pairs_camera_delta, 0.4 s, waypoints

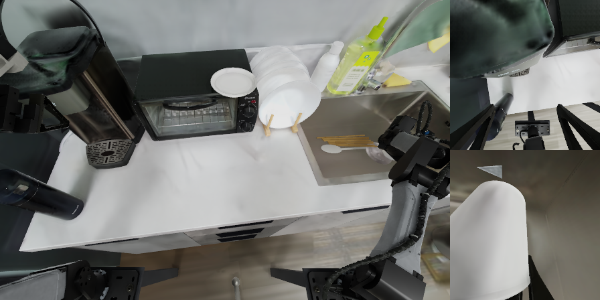R 769 33 772, 81 38 44, 8 68 -73, 8. L -352 -52 340, 2 11 99, 100 2 -2, 93. Camera 744, 0 -53 -85

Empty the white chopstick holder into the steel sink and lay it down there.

R: position x=-2 y=+5 z=+2 rotation rx=-1.2 ry=-1.1 rz=+0.4 grip=+20 | L: position x=+0 y=+0 z=+0
